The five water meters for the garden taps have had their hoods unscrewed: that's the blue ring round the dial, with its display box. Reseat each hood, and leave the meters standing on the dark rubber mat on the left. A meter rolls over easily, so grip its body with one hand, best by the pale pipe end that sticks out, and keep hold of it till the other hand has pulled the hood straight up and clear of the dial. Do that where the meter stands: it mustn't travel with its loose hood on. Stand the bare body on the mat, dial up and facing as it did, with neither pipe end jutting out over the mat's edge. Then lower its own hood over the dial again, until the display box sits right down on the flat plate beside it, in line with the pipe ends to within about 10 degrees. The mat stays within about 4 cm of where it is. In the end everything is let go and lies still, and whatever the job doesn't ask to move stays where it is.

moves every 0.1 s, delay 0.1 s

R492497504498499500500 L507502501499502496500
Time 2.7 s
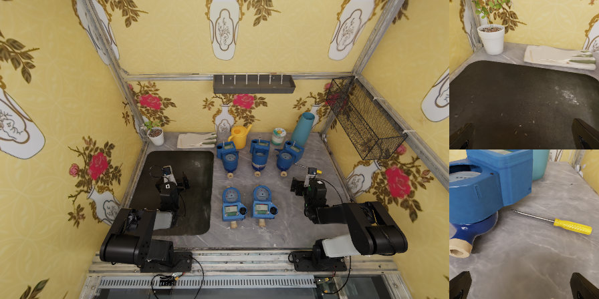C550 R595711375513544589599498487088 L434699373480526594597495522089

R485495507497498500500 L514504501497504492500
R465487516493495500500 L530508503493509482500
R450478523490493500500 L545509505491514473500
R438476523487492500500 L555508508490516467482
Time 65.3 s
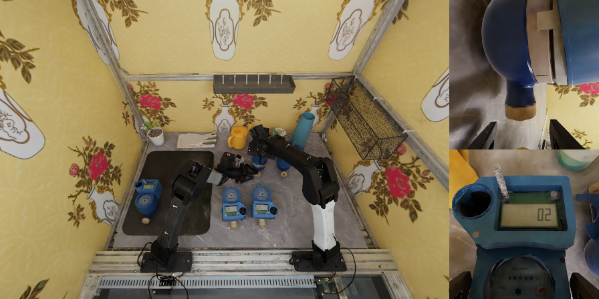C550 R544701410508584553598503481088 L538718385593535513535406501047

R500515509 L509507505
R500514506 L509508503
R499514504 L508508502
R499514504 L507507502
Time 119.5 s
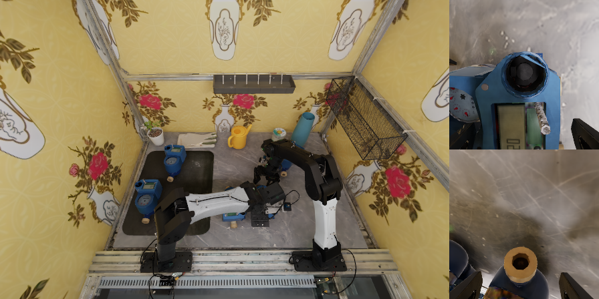C550 R541717368467591474594534500068 L536700330527593526498527404088

R494515497 L499501503
R494514498 L499501503
R495513498 L499501503
R496511498
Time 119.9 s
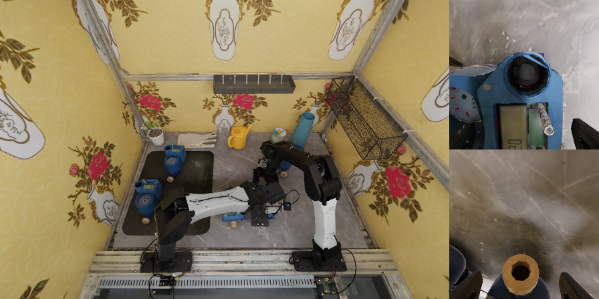C550 R540719368467591475594534501068 L536700330527593526498527404088

R497511497
R497510497
R497510497
R497509497
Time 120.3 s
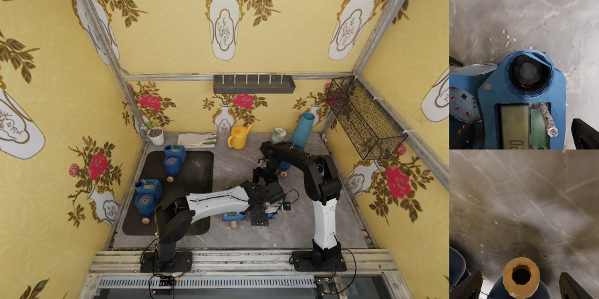C550 R539719368467591476594534501068 L536701331526593526498527404088

R498509497
R499508497
R500505498
hold
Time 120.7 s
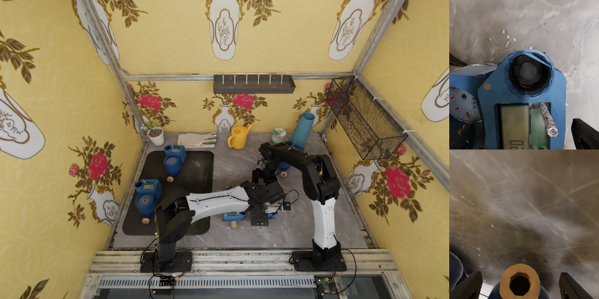C550 R539722367468591474594534500068 L536701331526593526497527404088

hold
hold
R500499500500501500460 L501499500500500501462
R500499500500501500460 L500499500500500501462
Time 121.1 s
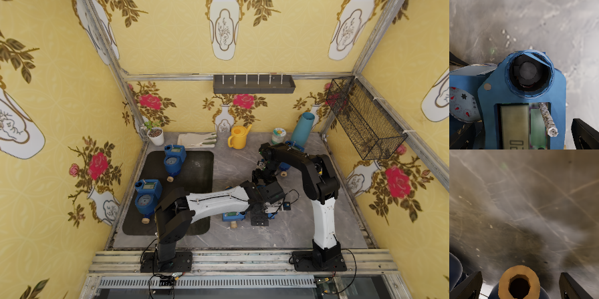C550 R539722367467591474594534500058 L536701331526593526497527404079

R500499500500500500468 L501499500500500500480
R500499500500500500484 L500499500500500500483
R500499500500500500485 L500499500500500500483
R500499500500500500485 L500499500500500500483
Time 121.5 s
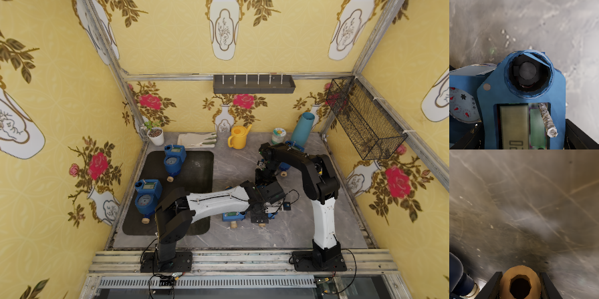C550 R539722367467591474594534499032 L536701331526593525497527404068

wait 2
L500496500
L500494499
L500488499
L500482498
L501475498
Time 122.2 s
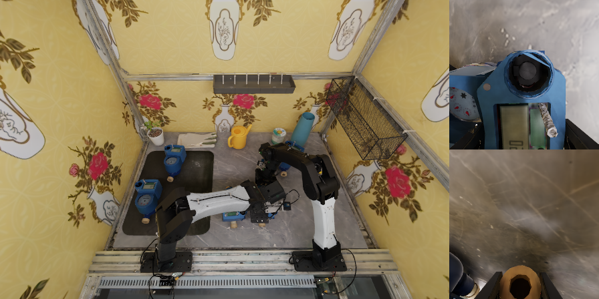C550 R539722367467591474594534499032 L536700331525594525497526404068

L502471498
L502471498
L501473497
L501478496
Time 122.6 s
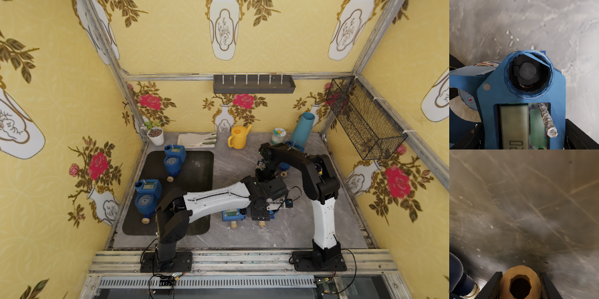C550 R539722367467591474594534499032 L536694331524594525497526404068

L501481497
L501486498
L502489498
L503490498501500497490
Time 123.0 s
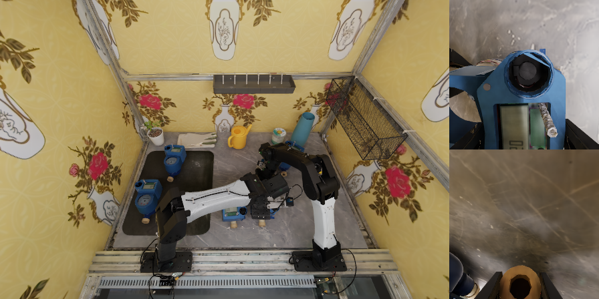C550 R539722367467591474594534499032 L535691330523594524496526403068

L504490499501500497490
L504490500502499496490
L505490499502500496490
L504491500502499496490
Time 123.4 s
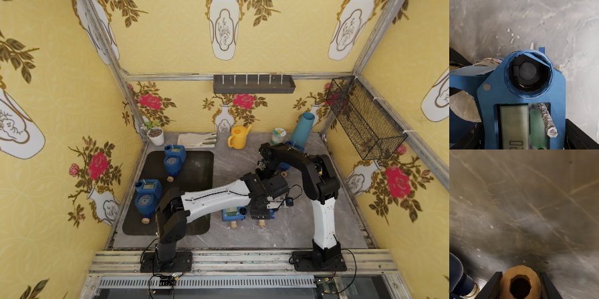C550 R539722367467591474594534499032 L535690330523594524496526403068

L504491500502500497490
L504492500502500497490
L503492501501500497490
L502493501
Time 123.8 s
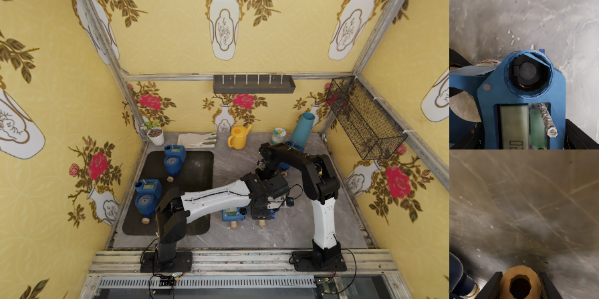C550 R539722367467591474594534499032 L535690330524594524497526403068

L501494501
L500494501
L500496501
L500497501
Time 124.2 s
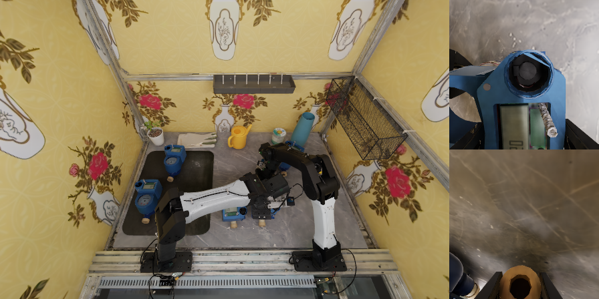C550 R539722367467591474594534499032 L536689330525594525497526404068

L500500501
hold
hold
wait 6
R500500500501500500537 L501496500500499499490
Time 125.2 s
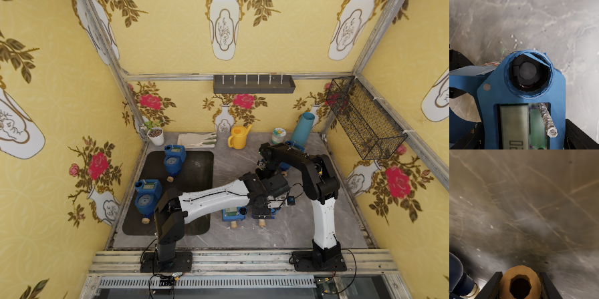C550 R539722367467591474594534499032 L536688330526593525497527404068

R500500500500500500537 L502490500500498498490
R501498501501500500525 L499473503500495493490
R501496502 L494458505499491489490
R503492504 L473452507497487488490
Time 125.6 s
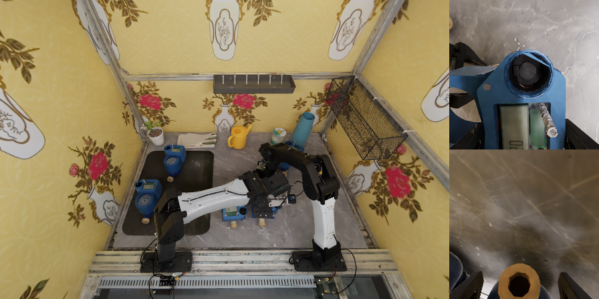C550 R539722367467591473594534499067 L537684331529592526500527404068

R504487506 L454450510495483488490
R507481508 L433464510493482492490
R509476508 L421484506491483497490
R511473505505497503500 L415506499488485503490
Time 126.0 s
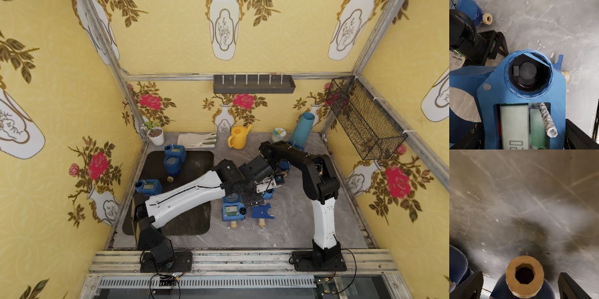C550 R539718368467591473594534499067 L523666336538587533521526406068

R513471502508494505500 L416516495487487507490
R513468496513489509500 L418520493487490508490
R513465492518485512500 L418519491487492508490
R512470488522482514500 L417519488487493509490
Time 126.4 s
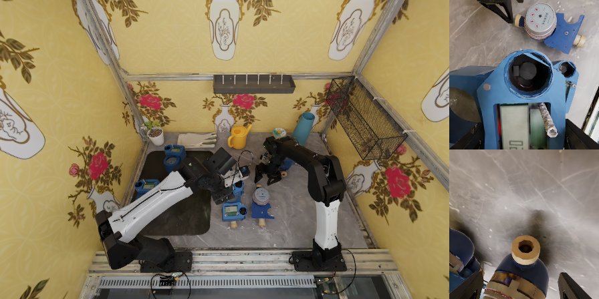C550 R542710368464590477592538505067 L495666337530590532538520410068

R510475491526480516500 L418519485487495510490
R507482493530477517500 L419520482486497511490
R504485495533475518500 L420521480485498511490
R502487495537473518511 L421521478484499510490
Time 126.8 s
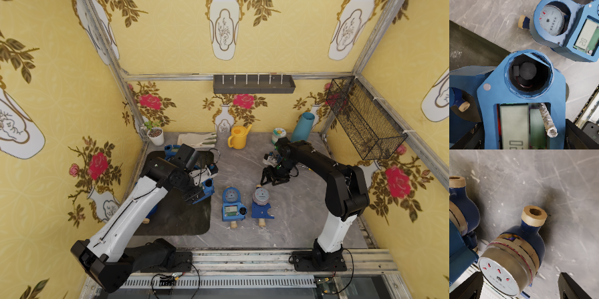C550 R547702361455588487583547529067 L466668337518594530550518415068

R501487496540472519511 L424520477483501509490
R499488497543471520512 L427519475483502509490
R499488499544470520507 L430518475483503508490
R497488500545470520508 L432517475483504507490
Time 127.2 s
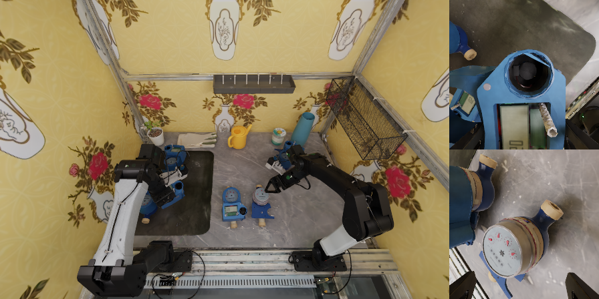C550 R549700355441581500564547561081 L438670334503597524560517422068

R496487500546470520505 L432516476482504507490
R495487499546470520500 L438514479483505506490
R495485499546470519500 L444510482486505505490
R495485499543473518500 L457506486489506503490
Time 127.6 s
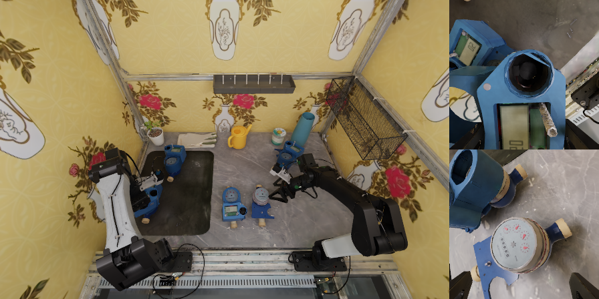C550 R550698351426567509537530588087 L414674328493599511564513424068

R495486498540475517500 L466505489491505502490
R495488497535479515500 L483506493493505500490
R495491497530482512500 L494506495494504498490
R493501497521486508500 L501506496495504496490
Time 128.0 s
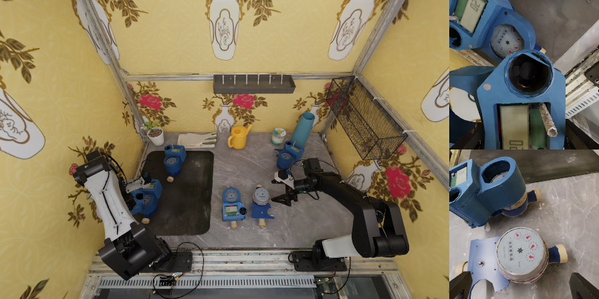C550 R549696350415552510514505599087 L403674326487599507562514423068

R491511496513490505500 L503506495495503496490
R492517496506494503500 L503506495495502495490
R493517496503496502500 L503506495495501495490
R495510499503497502500 L503506496495500496490
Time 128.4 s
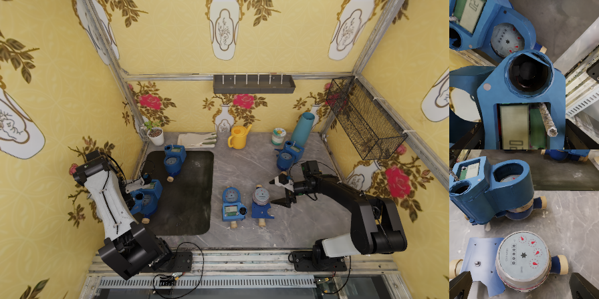C550 R547698349413549507506495600087 L402674326487599506560513421068

R496506500503498502500 L504504497497500497490
R498504500503499502500 L504501497
R498503500503499502500 L503500498
R498504499502499502500 L502500499
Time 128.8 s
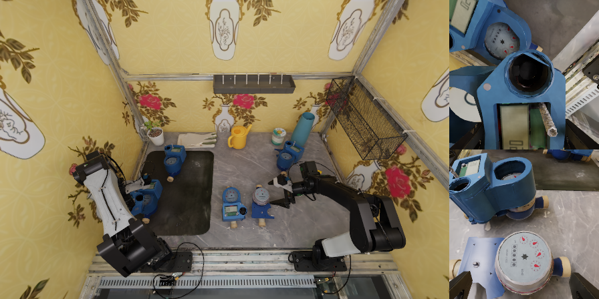C550 R547699349413548507505495600087 L403675325489599503560509421068

R498504498 L502500500
R498503498
hold
hold
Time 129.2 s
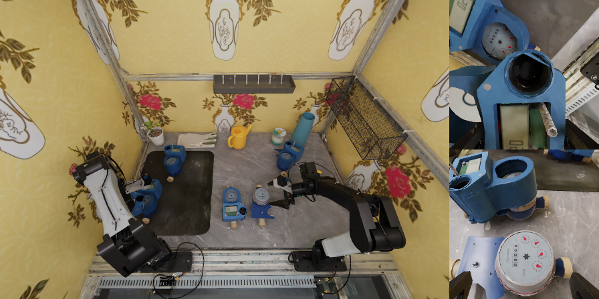C550 R546700349412548507504493600087 L403675325489599502560508421068

hold
hold
hold
hold
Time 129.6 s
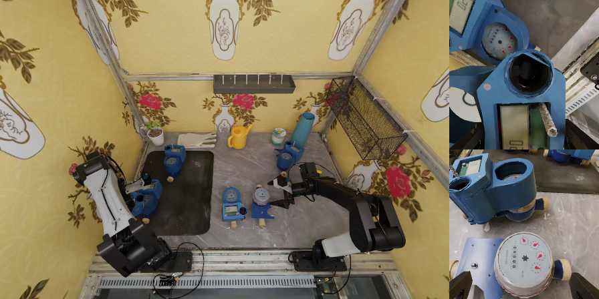C550 R546700349412547507504493600087 L403675325489599502560508421068

R497504502
R494508503500499499500
R489514505500498499500
R486517508
R485519508
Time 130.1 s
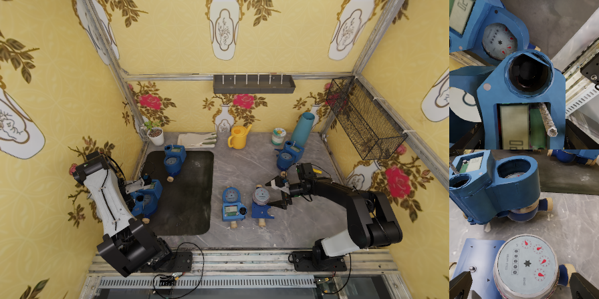C550 R543703349412546504501493600087 L403675325490599503560508421068

R486518509
R488515510502503499500
R491513512502504498500
R494510510502504498500
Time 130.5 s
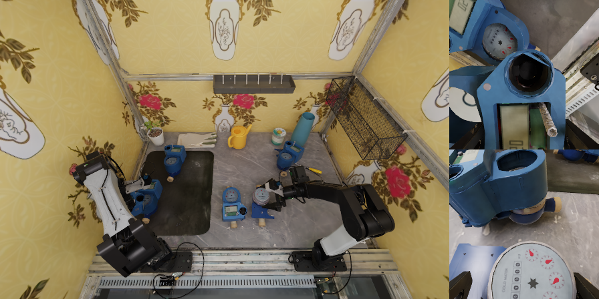C550 R538708349411545502499494600087 L403675325490599503560508421068

R496509508501503498500
R498507505500503497500
R500506504499503497500
R501506503498503497500
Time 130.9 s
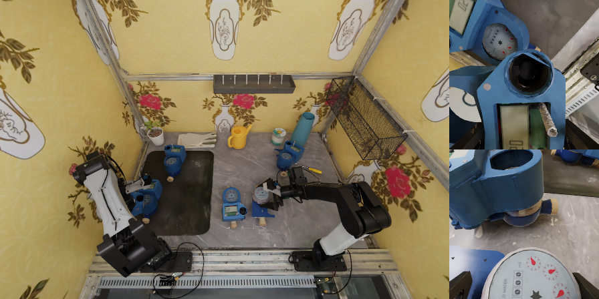C550 R536709350410544503499491600087 L403675325490599503560508421068

R502506503498503497500
R502506503498503497500
R502506503499503497500
R502506503499503497500
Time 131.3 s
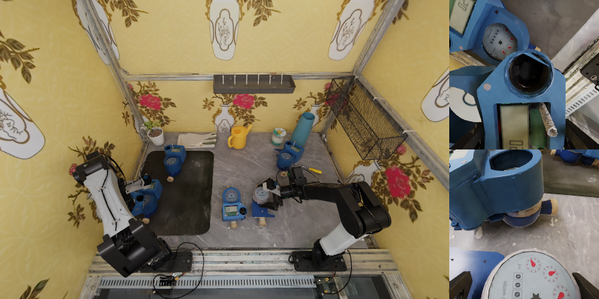C550 R536709350410544503500491600087 L403675325490599503560509421068

R503506503499503497500
R503506502499502497500
R503506502499502497500
R503505501499502497500
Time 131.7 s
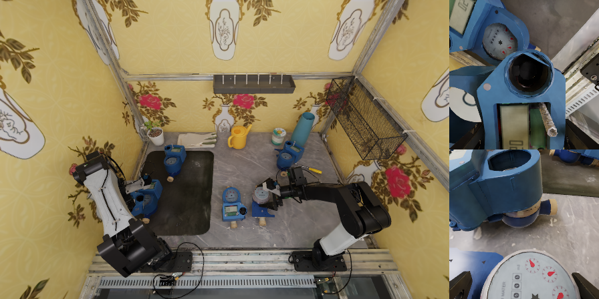C550 R536709350410544504500492600087 L403675325490599503560509421068

R502505501499502497500
R502504501499501498500
R502504500
R502503500
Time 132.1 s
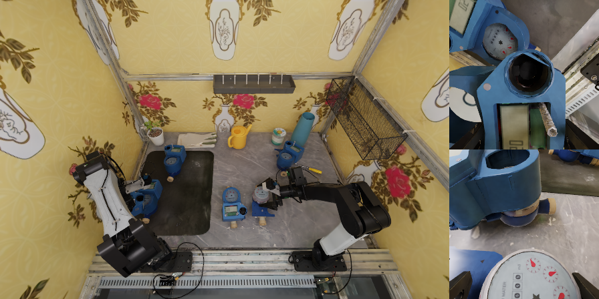C550 R536710351411545505501491600087 L403675325490599503560509421068

R502503500
R502503499
R501502499
R501502499
R501502499
R501502499
R501502498
R501502498
R501502497
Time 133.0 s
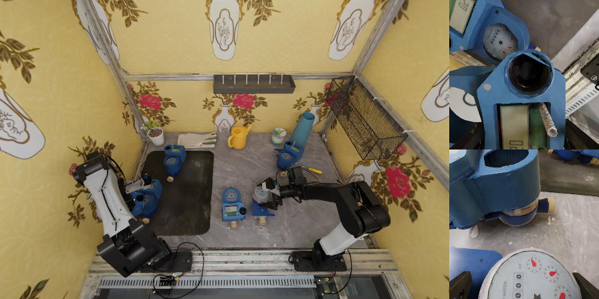C550 R536710351411545505501490600087 L403675325490599503560509421068

R501502497498500499470
R501502498498500499470
R500503495496500499483
R500503495497500500484
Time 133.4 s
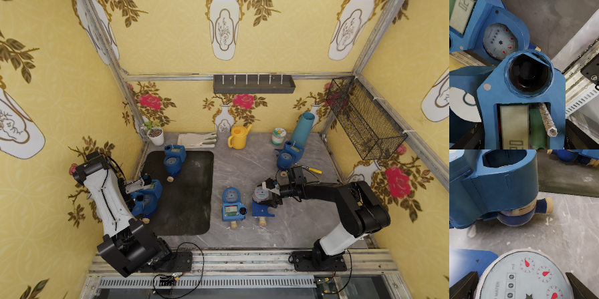C550 R536710352411545506500489599075 L403675325490599503560509421068

R501503495497501500484
R501498496497501500490
R501494495497501500490
R501484495497501500490
R501474495497501500490
R500462496497500501490
R498450497499499503490
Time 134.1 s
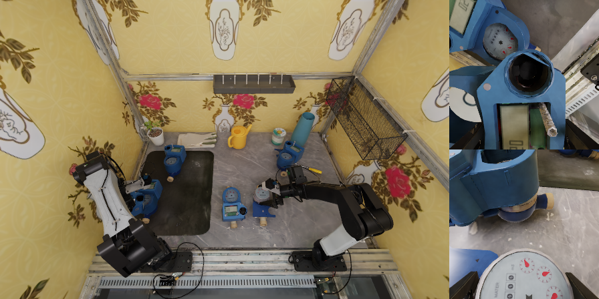C550 R537710351414551506502492600075 L403675325490599503560509421068

R494444500502497507490
R490437503506496511490
R486438508511495514490
R483438513515494517490
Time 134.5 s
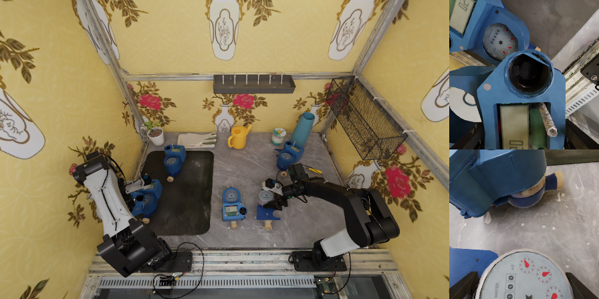C550 R541709347421561501507506600075 L403675325490599503560509421068

R480438517518493520490
R479438519519493521490
R478437520520493521490
R478437520521493521490
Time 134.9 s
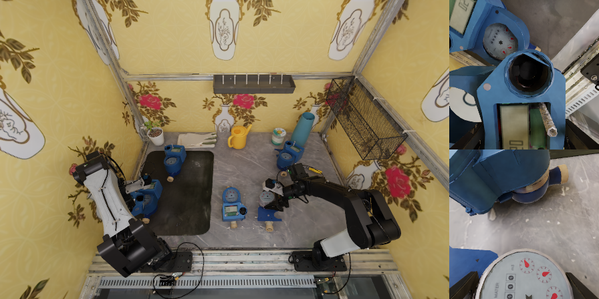C550 R542709346423563500508509599075 L403675325490599503560509421068

R479439520521493521490
R480444518520493521490
R481456512515492519490
R483468505510492517490
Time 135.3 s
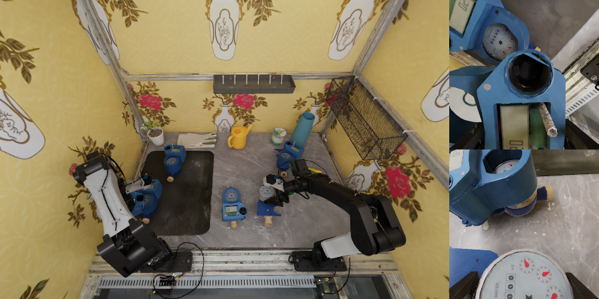C550 R541701350420560506507499600075 L403675325490599503560509421068

R485477500506493515490
R488481499505493513490
R489484499504494511490
R492487498503495509490
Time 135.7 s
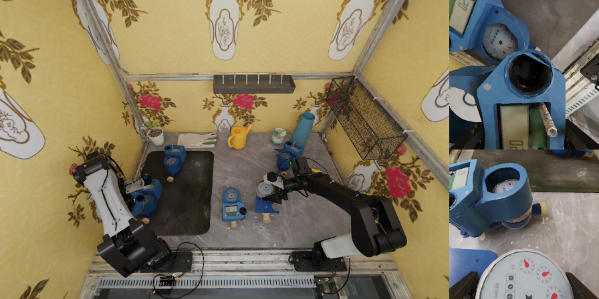C550 R538697351416554507505495600075 L403675325490599503560509421068

R494491498502496507490
R496495498501497505490
R498498498500498503490
R499501498
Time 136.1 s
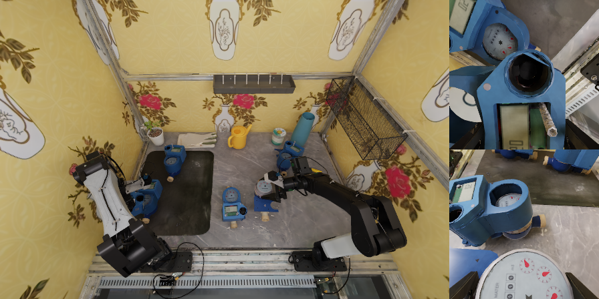C550 R537694351412548506502492600075 L403675325490599503560509421068

R500503498
R501504499
R501504499
R501504499
R501504499
R501503499
R501503499
R501503499
R498494502
R495485505
R486463513498500499490
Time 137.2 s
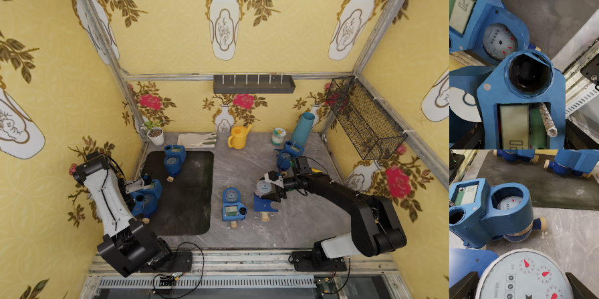C550 R536693351412547505501492600075 L403675325490599503560509421068

R478442523
R466429528499500499490
R461429527498502499490
R453444522495503497490
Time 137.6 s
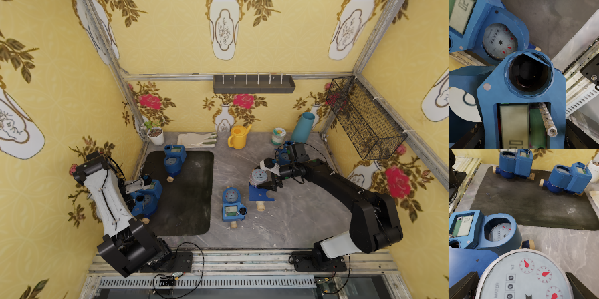C550 R528676358410544502498490599075 L403675325490599503560509421068

R447457519493505495490
R438472518494506494490
R431479518496507495490
R426490517500509496490
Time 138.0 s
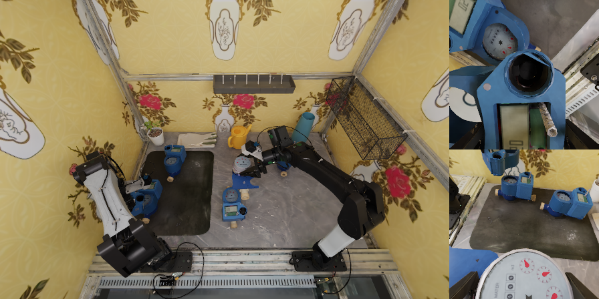C550 R508662361411545495492496600075 L403675325490599503560509421068

R423495517503510497490
R421501517507511499490
R420502519510511501490
R419503519514512503490
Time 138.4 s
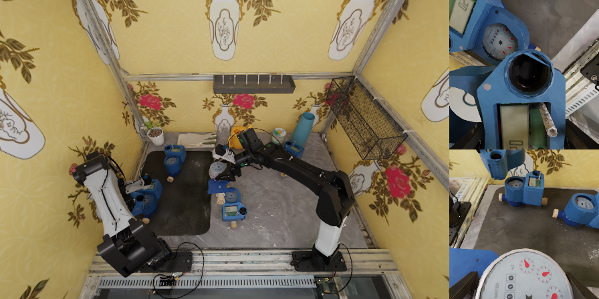C550 R487668358414550489489504599075 L403675325490599503560509421068

R419501519516512505490
R419499517517512507490
R420496517518512509490
R425491518519512510490
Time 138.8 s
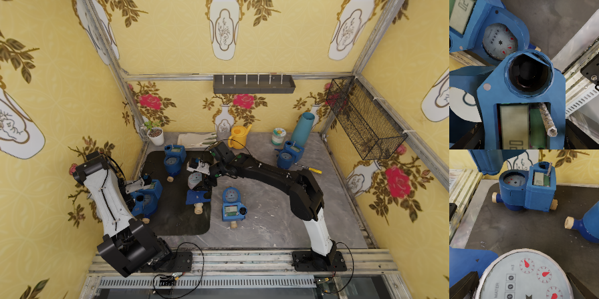C550 R460685353418556488488503599075 L403675325490599503560509421068

R431486519519512511490
R442478521518513512490
R451472522518513513490
R464468525517513513490
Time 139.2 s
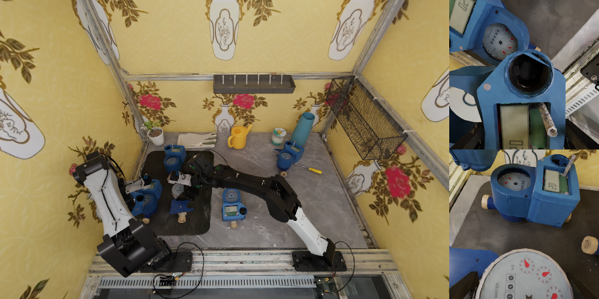C550 R442698349419558490486499599075 L403675325490599503560509421068

R473465527516513514490
R479461528515512514490
R482458529515512514490
R483456528514512514490
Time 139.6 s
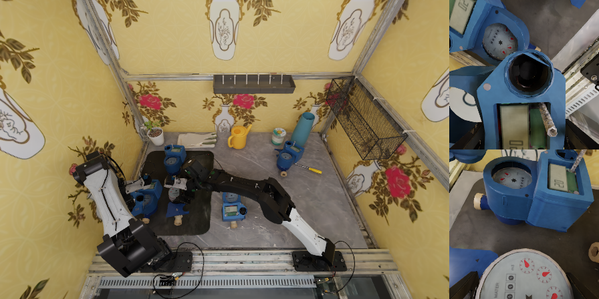C550 R438702348420559492487496599075 L403675325490599503560509421068

R484455527514511514490
R485456526513511513490
R486457526513511513490
R486458526513511512490
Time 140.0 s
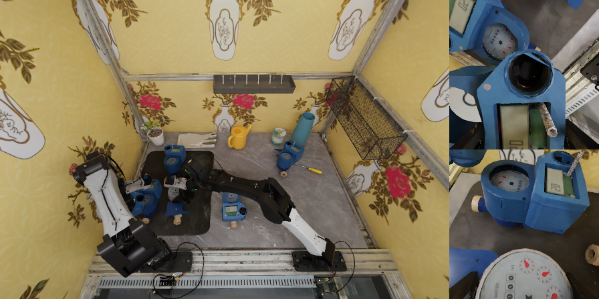C550 R437702349419558493488495599075 L403675325490599503560509421068

R486459524512510512490
R488461521511509511490
R489464518510507510490
R492470514509506508490
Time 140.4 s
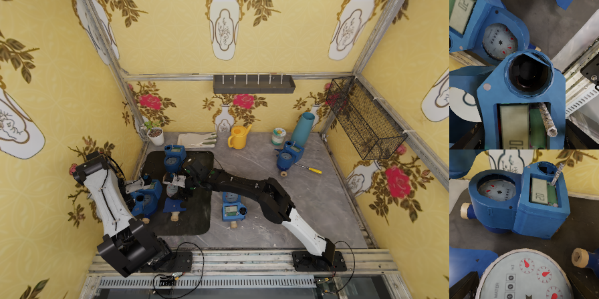C550 R435698352416555500493490599075 L403675325490599503560509421068

R495477509506504506490
R497483505504502505490
R499487501502501503490
R499489499
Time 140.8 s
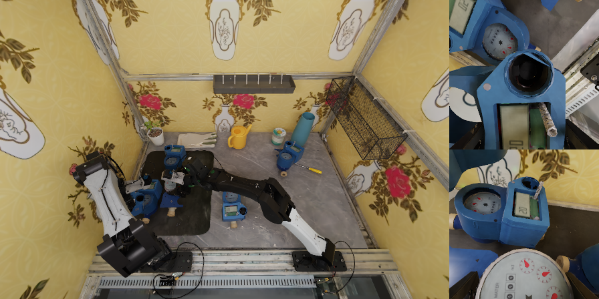C550 R434695356414551506498484599075 L403675325490599503560509421068

R500491499
R501492498
R501492499
R501492500
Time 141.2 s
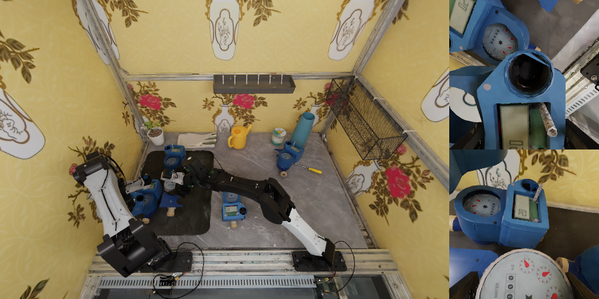C550 R433694355414550507498484599075 L403675325490599503560509421068

R501493500
R501493500
R501495500
R501498500
hold
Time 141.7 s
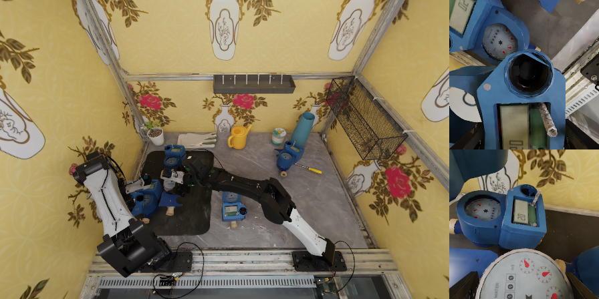C550 R433691355413549507498483599075 L403675325490599503560509421068

R501504500
R501505500
R501505500
R501505500
R501505500
R501505500
R500505500
R501513500
R501520500500500498490
R501534500501501498490
